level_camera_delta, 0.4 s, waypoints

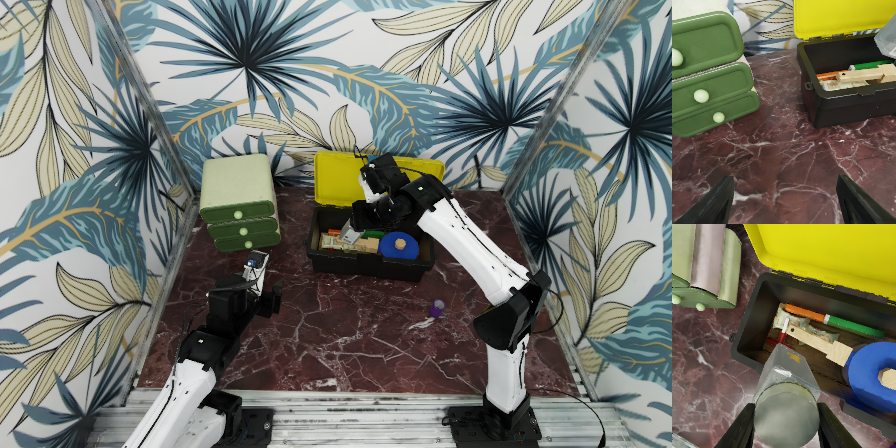R 71 635 503, -33 84 42, 94 23 26, 43. L -163 717 384, 22 49 84, 96 4 -27, 72. Camera 904, 1 79 61, 100 -1 0

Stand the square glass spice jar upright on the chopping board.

R498499511503500501457 L500500500500500500501
